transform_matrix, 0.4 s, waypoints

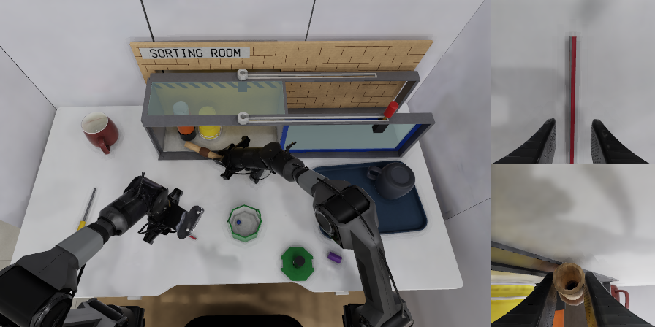R 445 72 22, 33 70 -63, -90 43 1, 20. L 229 192 65, 1 0 -100, -90 44 -1, 26. Camera 2 2 868, 45 -1 -89, 0 -100 1
right matrix: -0.278 -0.901 0.334 0.445 -0.564 0.434 0.703 0.072 -0.778 0.007 -0.629 0.022; gripper: 0.020
left matrix: -0.439 -0.898 0.013 0.229 -0.898 0.439 0.001 0.192 -0.006 -0.011 -1.000 0.065; gripper: 0.026

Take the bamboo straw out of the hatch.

right matrix: -0.266 -0.908 0.322 0.421 -0.571 0.418 0.707 0.070 -0.777 0.004 -0.630 0.042; gripper: 0.010
left matrix: -0.439 -0.898 0.013 0.229 -0.898 0.439 0.001 0.192 -0.007 -0.011 -1.000 0.065
